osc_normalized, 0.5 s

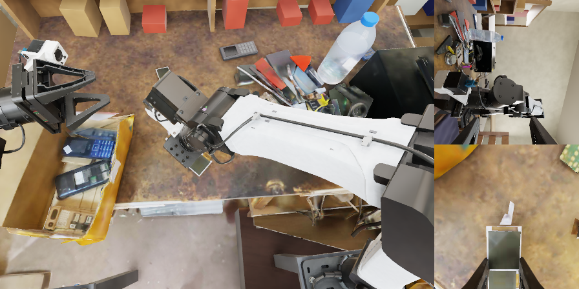R 302 8 48, 24 25 -94, 70 -71 -1, 33. L 332 132 237, 17 -99 -1, 4 0 100, 57. Camera 86 -17 590, 36 -8 -93, -11 -99 4

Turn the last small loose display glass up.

[-0.001, 0.002, -0.065, -0.010, 0.002, 0.000, 0.35, 0.000, 0.000, 0.000, 0.001, -0.005, 0.000, -0.23]
